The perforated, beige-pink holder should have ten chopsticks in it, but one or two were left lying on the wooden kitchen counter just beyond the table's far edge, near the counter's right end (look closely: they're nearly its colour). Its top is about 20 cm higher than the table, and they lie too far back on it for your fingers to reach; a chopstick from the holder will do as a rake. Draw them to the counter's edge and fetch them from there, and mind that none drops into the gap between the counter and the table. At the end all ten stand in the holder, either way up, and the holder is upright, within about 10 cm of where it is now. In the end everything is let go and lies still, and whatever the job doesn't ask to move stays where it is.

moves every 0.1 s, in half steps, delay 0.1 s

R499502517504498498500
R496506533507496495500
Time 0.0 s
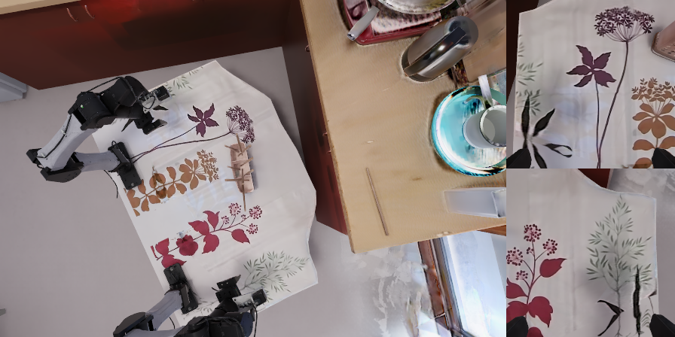C585 R497741173543588523544502410092 L425747316542588520542500409092

R492510559512494492489
R491506579519492487489
R491496582521494481493
R496490583524498478489
R499490585525498479490
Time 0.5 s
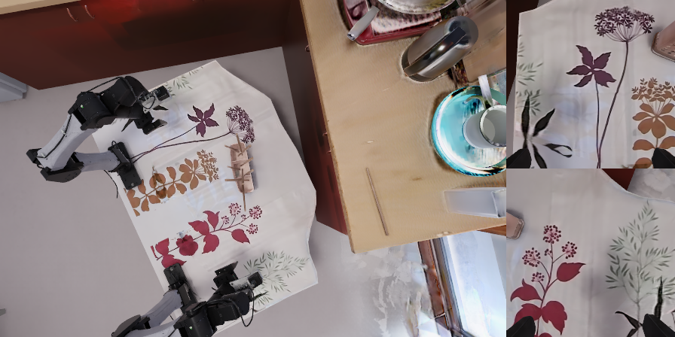C585 R494747185541586531552506415079 L425747316542588520542500409092

R502492588525498479495
R507486563521502481500
R508484565522504480490
R507482569525502479490
R503486583527500478494
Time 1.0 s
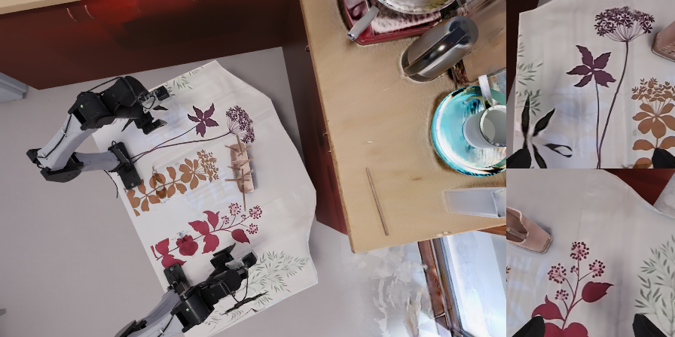C585 R491750201544579542558511419064 L425747316542588520542500409092

R505482565524502481500
R508480565525502479490
R510478572527502478490
R503482586528498479495
R506478568524500481500
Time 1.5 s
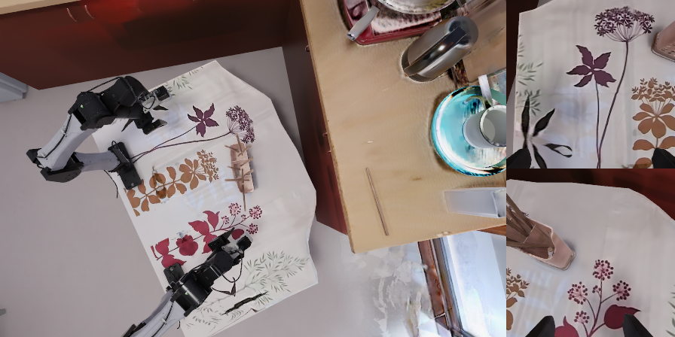C585 R489753215546572552563515424052 L425747316542588520542500409092

R512480570525502482490
R514488577525502482490
R508496593525498482495
R508494575523500485500
R510486569524500484491
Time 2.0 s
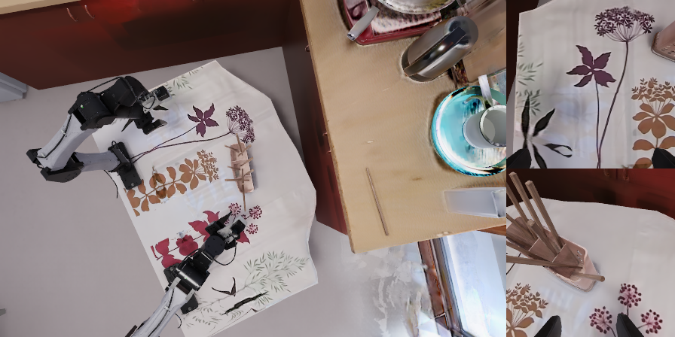C585 R487755229547562562569518430042 L425747316542588520542500409092

R512480563524502484491
R510482563523500485495
R509488557520500488500
R508486546517502489500
R509484536516504490500
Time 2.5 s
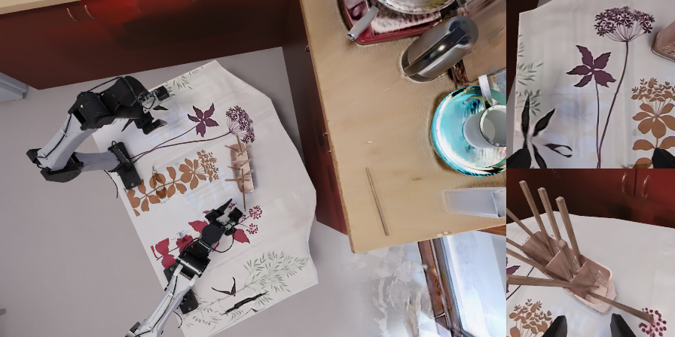C585 R486757239548554569573520434034 L425747316542588520542500409092

R508484531515504492500
R508486528514504493500
R508490525511504493500
R505494525511502493500
R505494525511502493500
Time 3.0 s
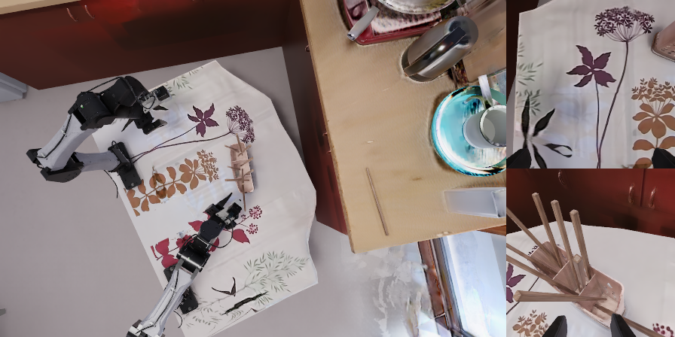C585 R486756244549549572574521436034 L425747316542588520542500409092

R506494521510502495500
R507490516508504496500
R505488512508504496500
R505488510508504496500
R505488510507504495500
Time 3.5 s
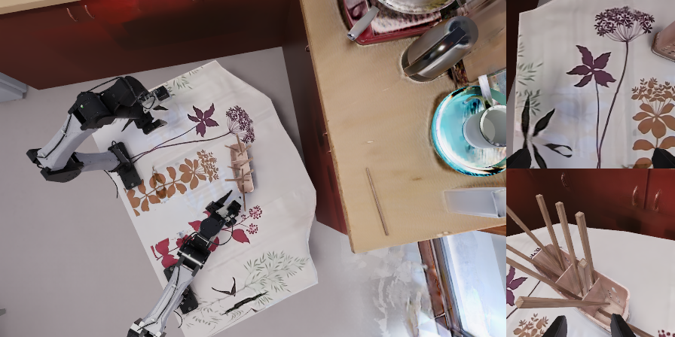C585 R486757246548548573575521437034 L425747316542588520542500409092

R505490507505504497500
R505492507505504497500
R505494504504504498500
R505496504
hold
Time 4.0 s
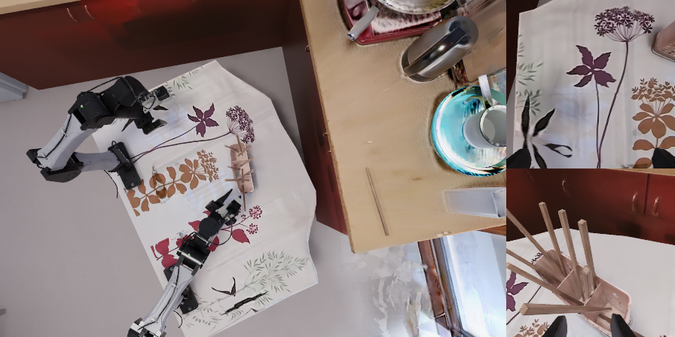C585 R487756247550545574574521436034 L425747316542588520542500409092

hold
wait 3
R502504504
R507506511503500500500
R512512523
R517516530
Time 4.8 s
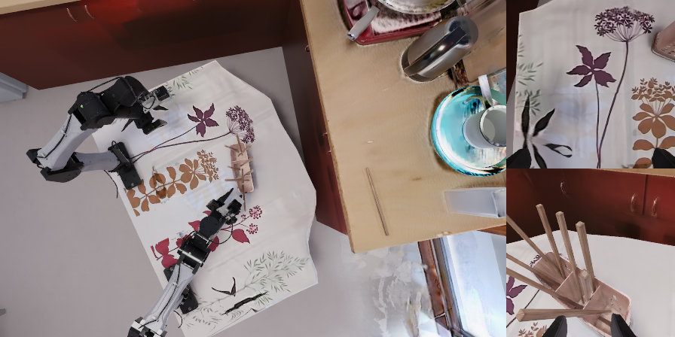C585 R487757248551545573574522436034 L425747316542588520542500409092

R513512524
R515502523
R515488523507498498500
R516486527508498496500
R518484525507498498500
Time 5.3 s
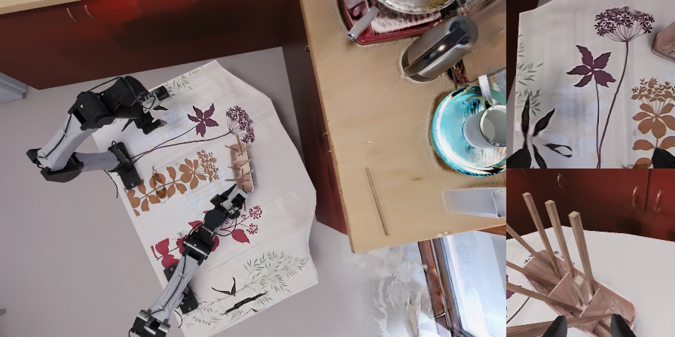C585 R490763252550547572573521435034 L425747316542588520542500409092

R516478524508498496500
R516470524508498496500
R515468523510498495500
R516470521508498496500
R514472520508498496500
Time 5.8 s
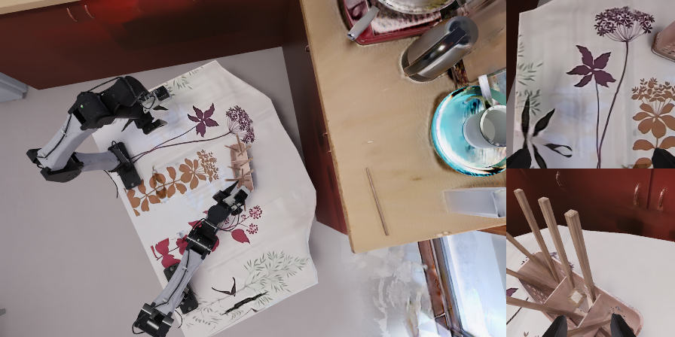C585 R491765255550547572573521435034 L425747316542588520542500409092

R513472516508498496500
R510470513508498496500
R509468511508498496500
R508470509507498498500
R508470509505498497500
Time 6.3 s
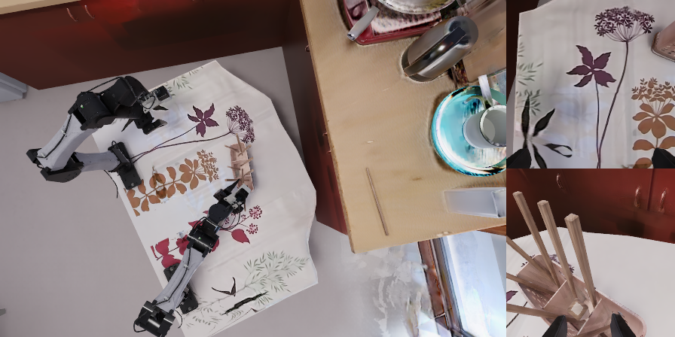C585 R492765256551546573573522435034 L425747316542588520542500409092

R508470509505498497500
R505476510
R500488506
hold
hold
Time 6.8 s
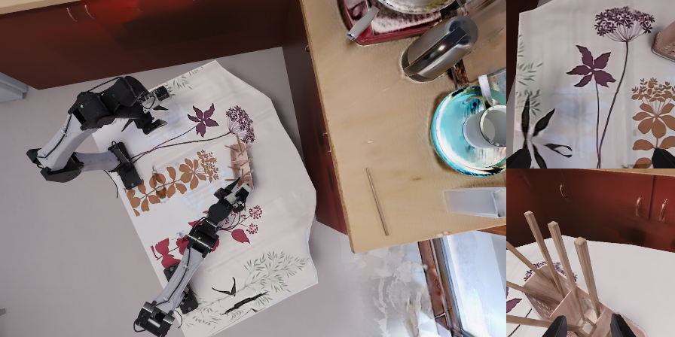C585 R493762257551543574573522436034 L425747316542588520542500409092

hold
hold
hold
hold
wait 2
R500502497499500502466
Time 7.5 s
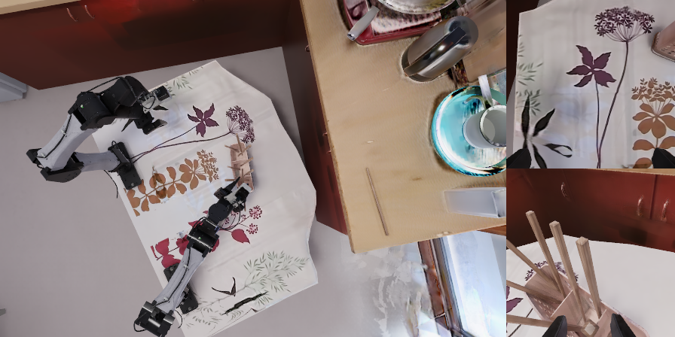C585 R493762258551543574574523436034 L425747316542588520542500409092

R501502498499500502466
R500502497499500502487
R500506497499500502492
R500506497499500502492
R501504498500500500492
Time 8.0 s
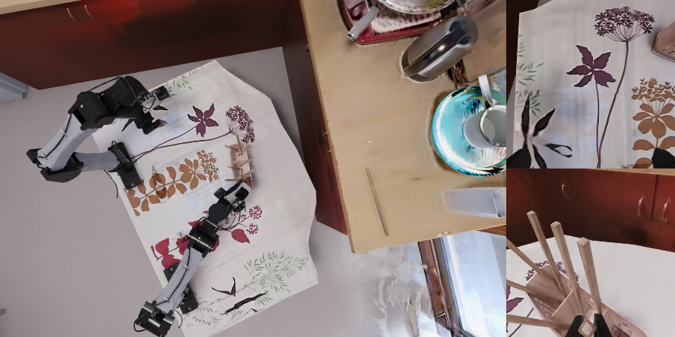C585 R492761258550544575574523437009 L425747316542588520542500409092

R501498496
R502492494
R502480491
R503464487
R504450483
R504438480
R501430483501498496492
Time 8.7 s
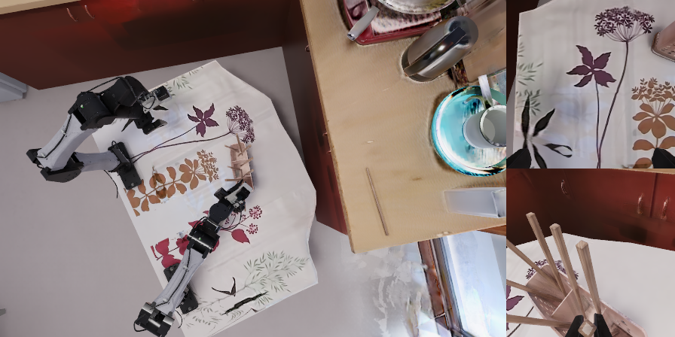C585 R493760257550546574574523436009 L425747316542588520542500409092

R496422486500496494492
R490416502492492491492
R486418514486490488492
R481432529480486486492
R478464539471484488492
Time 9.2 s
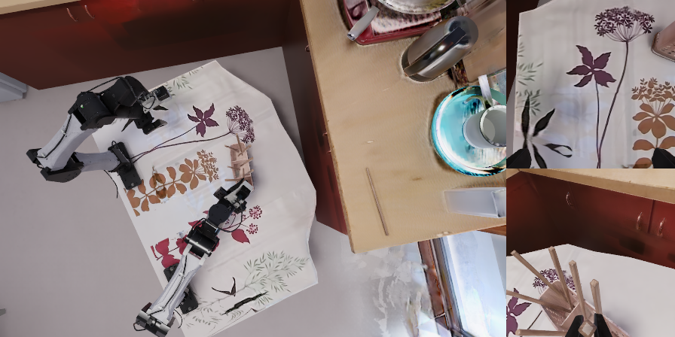C585 R494743259550544575576519438009 L425747316542588520542500409092

R472498542462484489492
R473506538459486489492
R478492520467488490492
R484476507473490488492
R486458488482490490492
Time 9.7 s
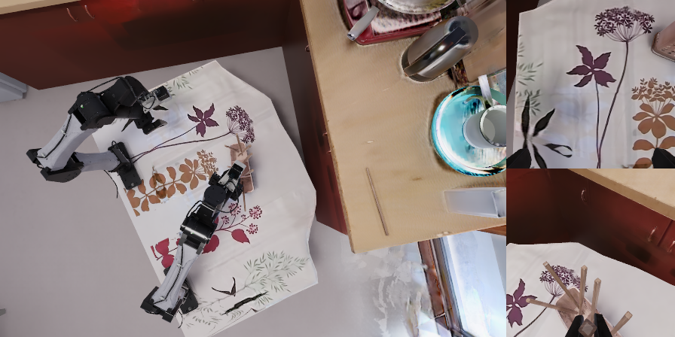C585 R490735269543551574584506446009 L425747316542588520542500409092

R486448480486488491492
R484440473491488492492
R483440470495488493492
R482440453500494494492
R483438439504500495492
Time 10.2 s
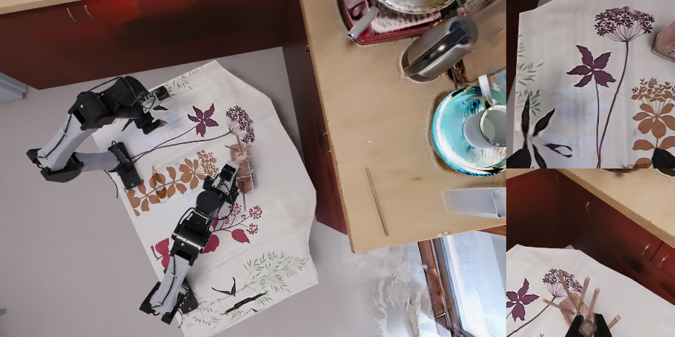C585 R487719266542549577588500452009 L425747316542588520542500409092

R487426416511510493492
R485394393520516488492
R500382382527520484492
R523396383527522484492
R559436406523524485492
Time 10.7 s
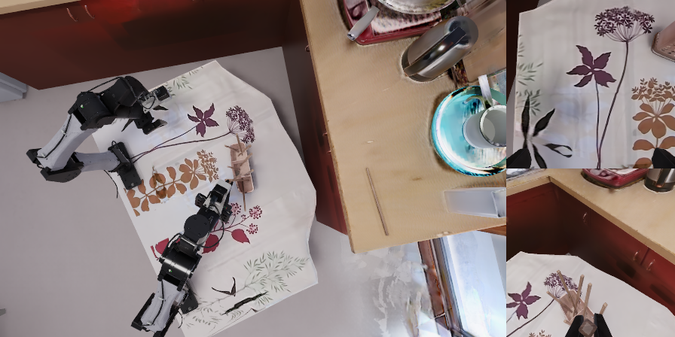C585 R485706253546541578586500449009 L425747316542588520542500409092

R581470435519520487492
R586486454516516487492
R555484476513506488492
R546470476517502483492
R549462473520502480492
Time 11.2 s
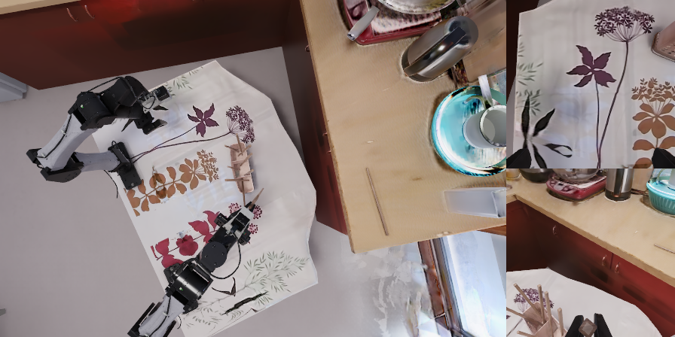C585 R501705240559535573578500437009 L425747316542588520542500409092

R565466463520504480492
R552462466518504481492
R550458469518504479492
R552462473518502479492
R567470467518504479492
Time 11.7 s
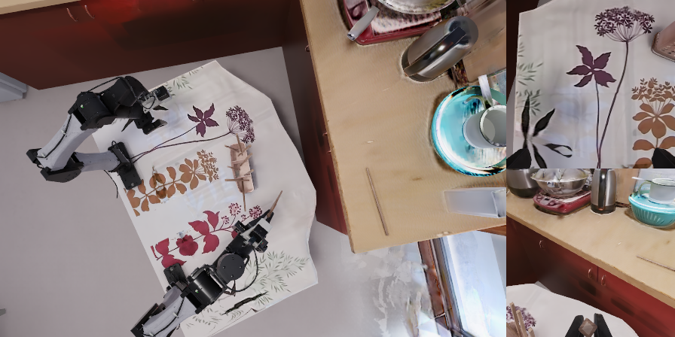C585 R514704234564527572575500434009 L425747316542588520542500409092

R557474472515504482492
R559480479514502480492
R565488485514502480492
R582500480513504482492
R570506486509504486492
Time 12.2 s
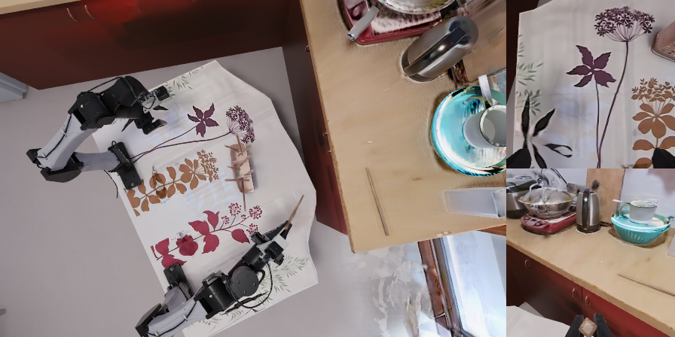C585 R526701227570515570571499430009 L425747316542588520542500409092

R568504487510504485492
R568498484511504483492
R580496476514506483492
R566500480512506486492
R567500483512506486492
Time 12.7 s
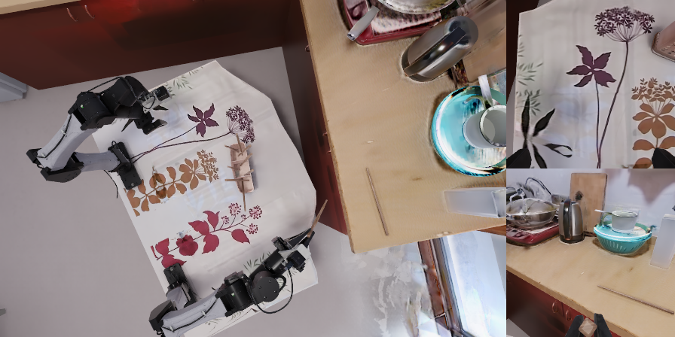C585 R541703222574508567567499426009 L425747316542588520542500409092

R567492483514504483492
R580488476517506480492
R566486477516506484492
R563478478517506483492
R562466479520506480492
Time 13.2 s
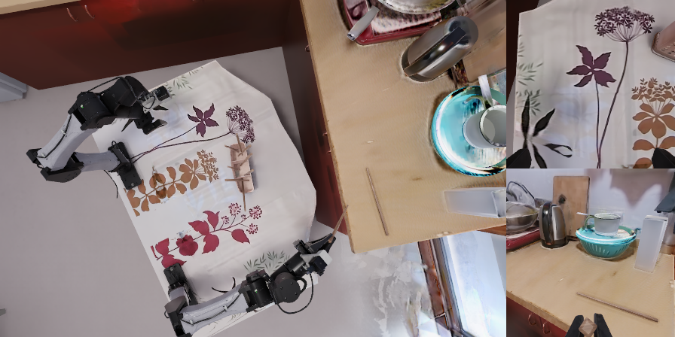C585 R556709218578503563563498422009 L425747316542588520542500409092

R572460474521506476492
R560468475518506481492
R563480475517506483492
R566480477517506483492
R577478476518508481492
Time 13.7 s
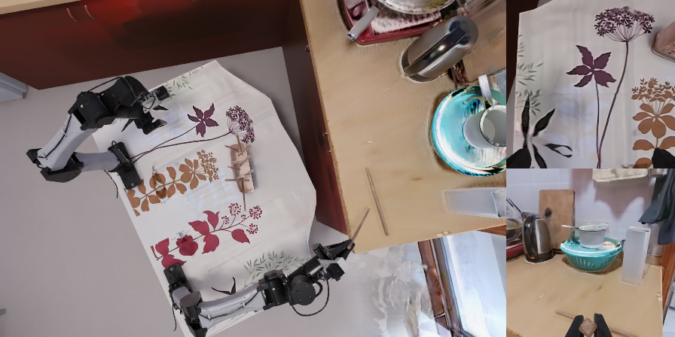C585 R570709214580493559559499419009 L425747316542588520542500409092

R559482479516506484492
R558496481513506490492
R554500483512506492492
R546494486509506492492
R535512490506504500492
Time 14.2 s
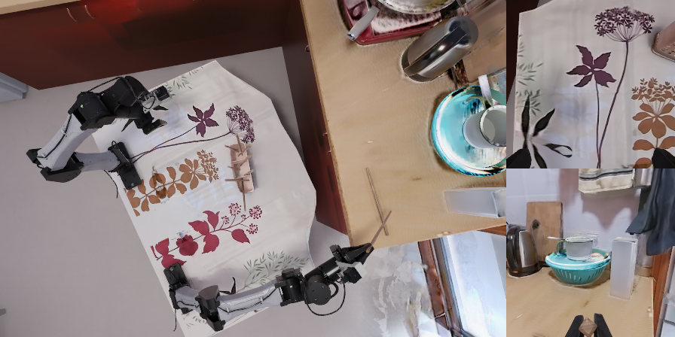C585 R583710211582485556556499417009 L425747316542588520542500409092

R525524495503502505492
R518524497502502507492
R518528500499502510492
R518532500498502512492
R517534501498502512492
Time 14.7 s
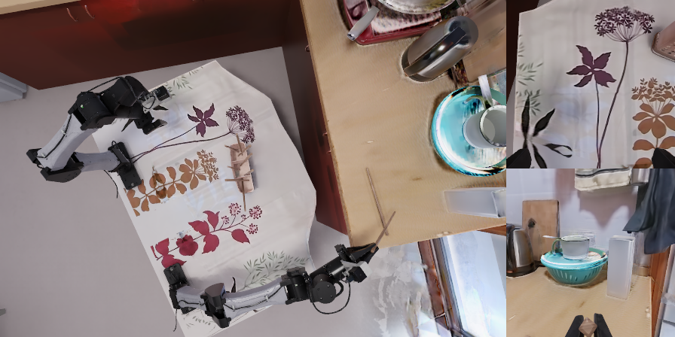C585 R586713211582486555556500417009 L425747316542588520542500409092

R516536500497502510492
R514534502497502510492
R514532502498502509492
R514530502496502507492
R512526502498502506492
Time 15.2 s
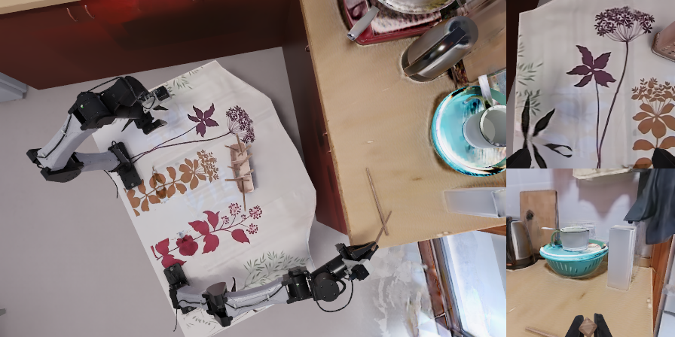C585 R588716212583491555556501417009 L425747316542588520542500409092

R510520501
R508516499
R507514501
R507512501
R507512501
R507512501
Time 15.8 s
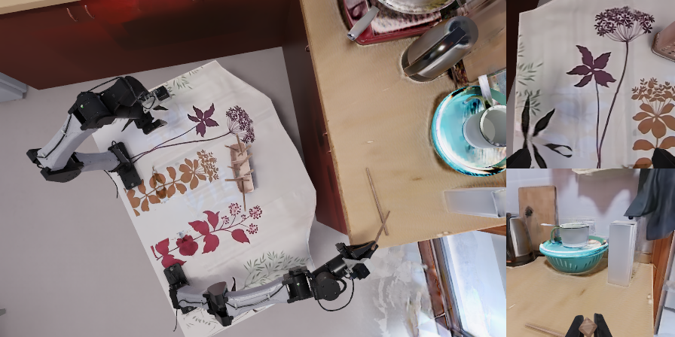C585 R588718212583492555556502417009 L425747316542588520542500409092

R506508500
hold
hold
R500494497
R500496497
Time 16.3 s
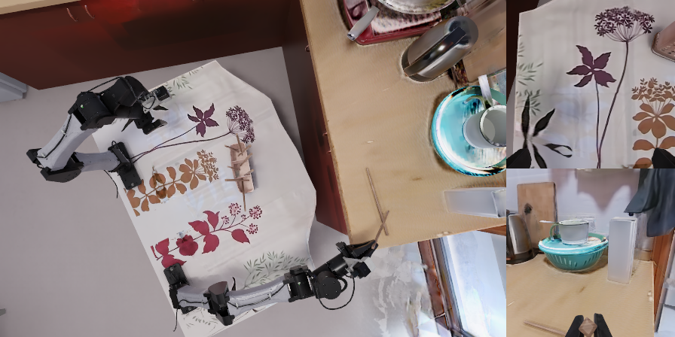C585 R589720212583493555556502417009 L425747316542588520542500409092

hold
hold
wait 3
R502502501499500502492
R505508504497500503492
R508516506495500506492
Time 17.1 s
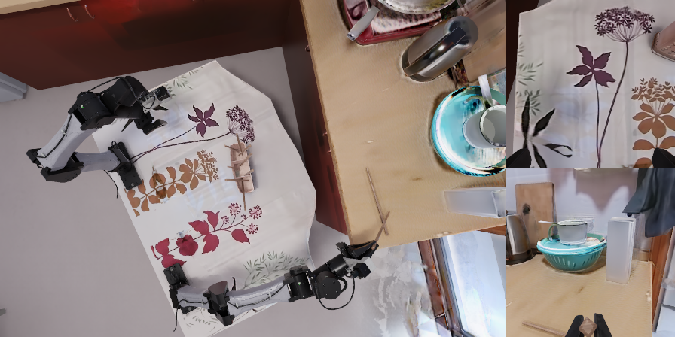C585 R589719212584493555555501416009 L425747316542588520542500409092

R512528510492502509492
R512540508494502510492
R509548505494502510492
R506546502495500509492
R502546504497500510492
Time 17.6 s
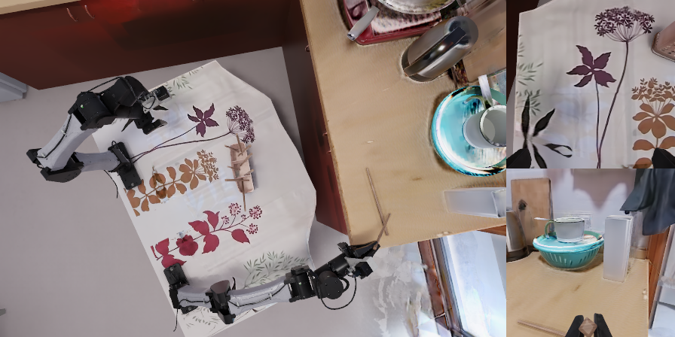C585 R590721212584496553553500416009 L425747316542588520542500409092

R492528501
R483508499
R471504494
R462500492
R452500491
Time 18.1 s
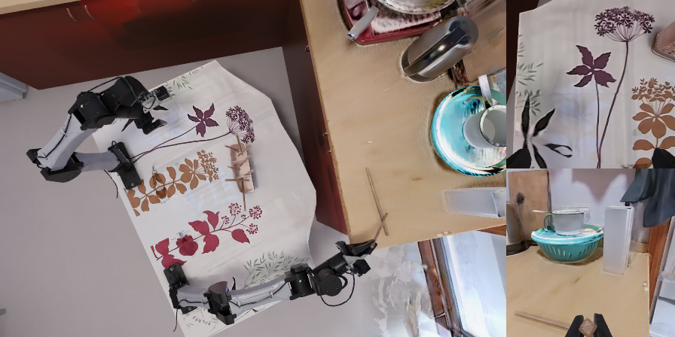C585 R590726211585497553553500415009 L425747316542588520542500409092

R448498490
R444498492
R441496495
R440494497
R439494501
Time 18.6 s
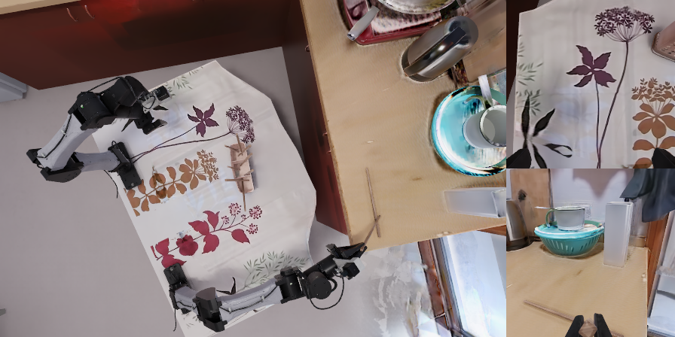C585 R583726209585499553553501415009 L425747316542588520542500409092

R438492505
R435492508
R436490511
R434488513
R434488513
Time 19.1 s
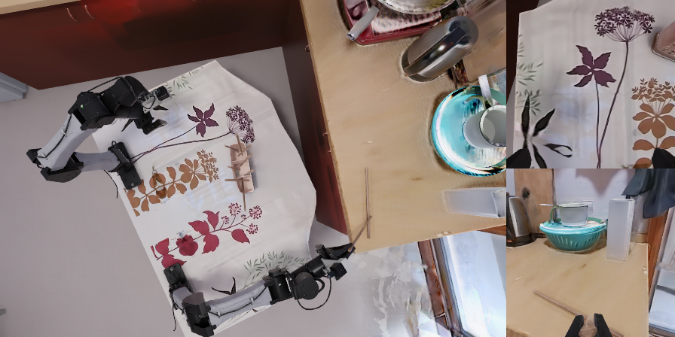C585 R574727209585500552552501415009 L425747316542588520542500409092

R434488513
R436488514
R439488514
R450486513
R454486511
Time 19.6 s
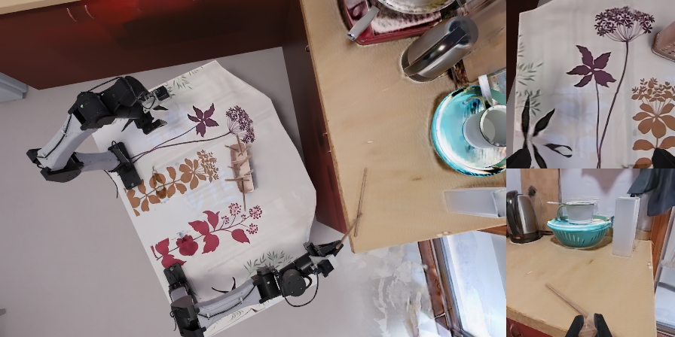C585 R565727211585501553553501415009 L425747316542588520542500409092

R458486509
R458486509
R457486511
R462486507
R462486507
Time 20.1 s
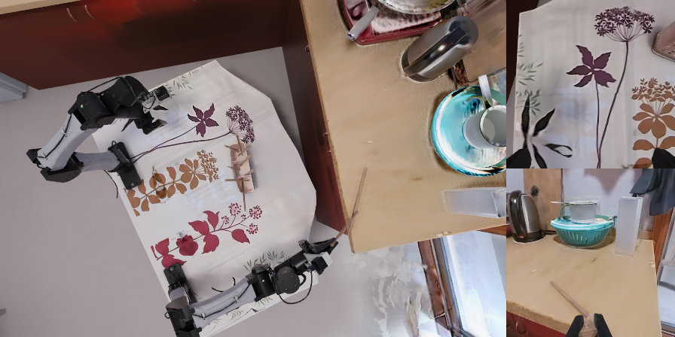C585 R562727212585501552552500415009 L425747316542588520542500409092

R462486507
R462486507
R465486507
R471486504
R475486502
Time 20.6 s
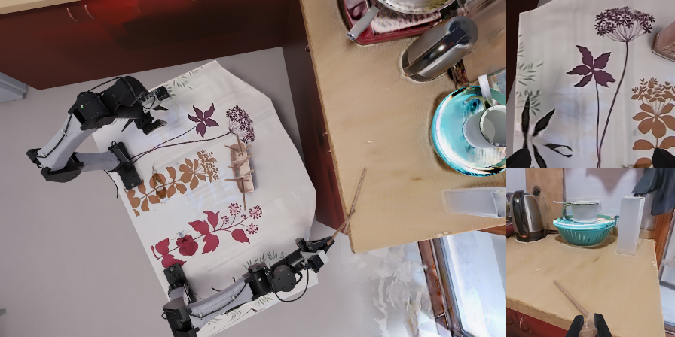C585 R560727213585501552552500415009 L425747316542588520542500409092

R475486502
R475486502
R477486502
R486486501
R493490499
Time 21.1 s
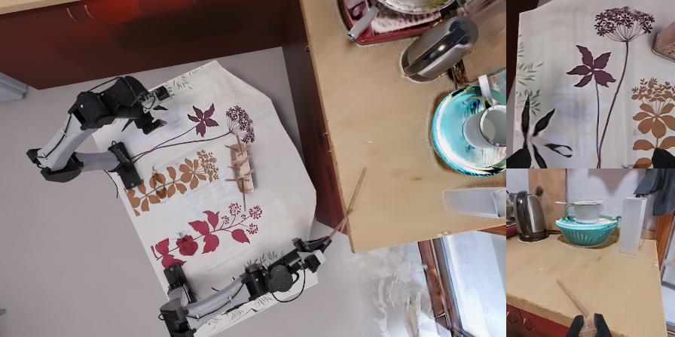C585 R557726214585500553553500415009 L425747316542588520542500409092

R497496500
hold
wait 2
R501490498
R503478497
R506448492
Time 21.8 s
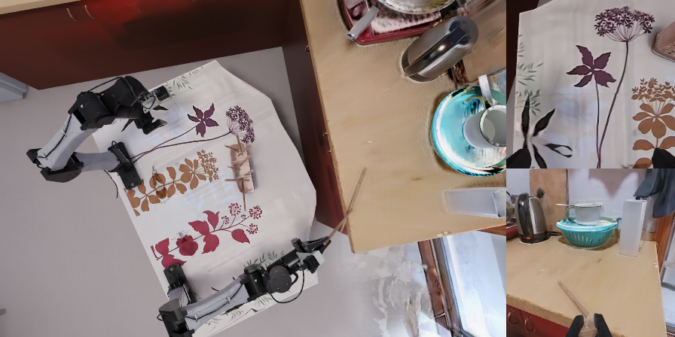C585 R556726214585500553553500415009 L425747316542588520542500409092

R512416486
R494398492500496497492
R475412502496492502492
R450458513490488512492
R429478522487484515492
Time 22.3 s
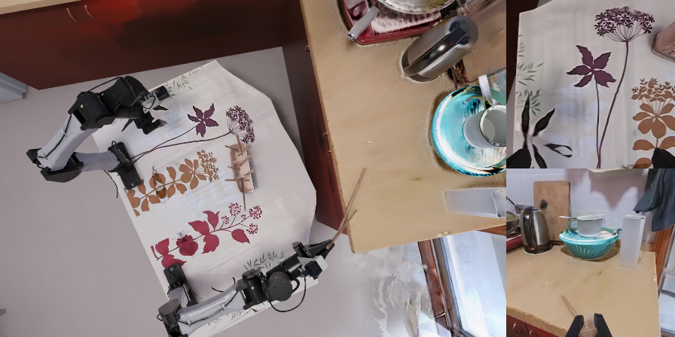C585 R555712213584500554554500416009 L425747316542588520542500409092

R417482527486482514492
R409476536487480510492
R409478536485480508492
R411480535485482508492
R438484524486486504492
